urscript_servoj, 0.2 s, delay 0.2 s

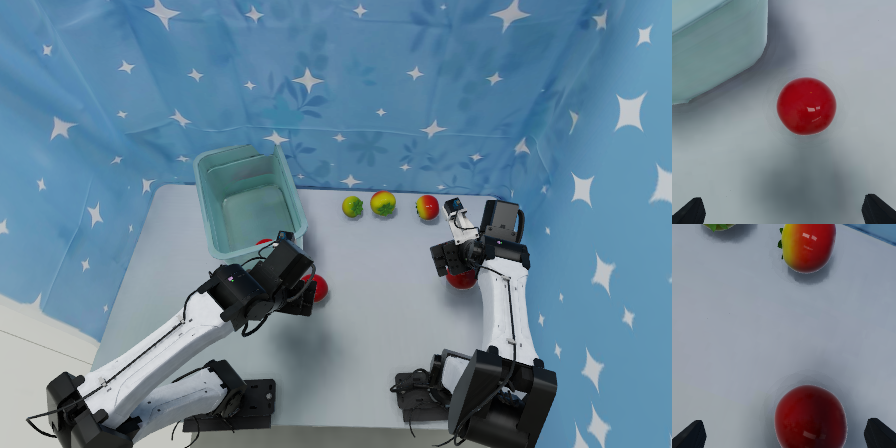R joints -19 65 46 -43 -14 -33, 273 -281 134, 52 7 -85, 26 -96 8, 92. L joints -47 59 53 -62 -13 -31, 183 92 165, 42 -10 -90, -23 -97 0, 91. Camera -121 -13 915, 52 0 -85, -4 -100 -2
servoj([-0.3383, 1.1324, 0.8020, -0.7426, -0.2441, -0.5682]) # right
rq_move(6) # right
servoj([-0.8147, 1.0332, 0.9191, -1.0734, -0.2306, -0.5418]) # left
rq_move(9) # left

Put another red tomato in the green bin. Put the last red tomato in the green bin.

servoj([-0.5246, 1.0127, 0.7234, -0.8341, -0.2811, -0.5701]) # right
rq_move(5) # right
servoj([-1.0385, 0.9507, 0.6656, -0.7974, -0.4052, -0.6421]) # left
rq_move(6) # left
